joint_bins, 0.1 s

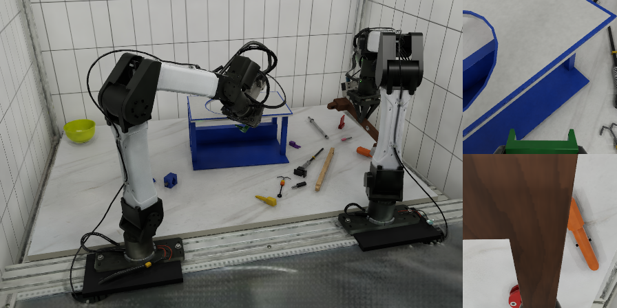R joints -17 101 91 -79 0 -25, 308 -400 147, 0 0 -100, 14 -99 0, 12. L joints -54 89 68 -20 -14 -2, 289 -35 194, 62 -46 -64, -68 -72 -14, 41. Camera -759 259 685, 85 -19 -49, -22 -98 0

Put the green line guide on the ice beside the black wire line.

128 128 128 128 128 128 0 125 130 125 132 129 127 0
